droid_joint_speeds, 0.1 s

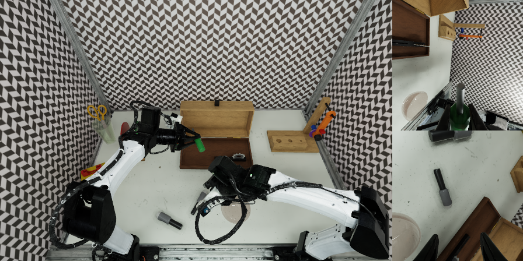R joints 59 84 66 -40 1 -80, 190 15 158, 26 44 -86, 59 63 51, 50. L joints -15 88 70 -19 58 -58, 346 67 263, 18 -92 -34, 10 -33 94, 22. Camera -119 57 879, 63 1 -77, 0 -100 -2

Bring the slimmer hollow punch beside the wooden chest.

[-0.01, -0.78, -0.68, 0.94, 0.39, 0.35, 0.47, -0.16, 0.04, -0.10, 0.26, 0.03, -0.51, 1.00]
